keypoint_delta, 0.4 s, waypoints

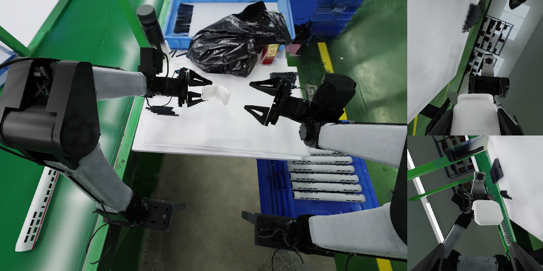R 114 405 280, -91 9 41, -5 94 -33, 78. L -14 433 330, 98 19 -2, 18 -93 33, 53. Camera 549, -5 93 37, 100 6 0

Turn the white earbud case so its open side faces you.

R518491480516513530517519521 L484459493485603449435566451
